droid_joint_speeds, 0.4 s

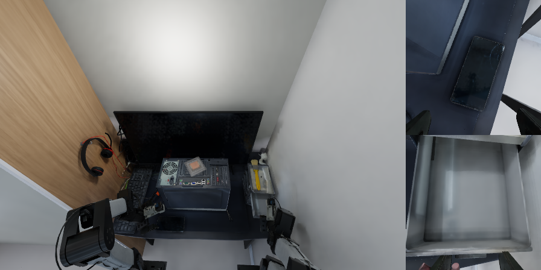R joints -21 66 6 8 -6 -18, 225 -317 135, 61 -12 -78, -6 -99 10, 49. L joints 22 93 31 -30 32 93, 212 241 124, 17 -50 -85, -94 -34 1, 90. Camera -44 -24 984, 70 4 -71, 4 -100 -2

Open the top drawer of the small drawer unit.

[0.15, -0.52, 0.24, -0.86, 0.12, 0.10, 0.40, 0.00, 0.00, 0.00, 0.00, 0.00, 0.00, 0.02]
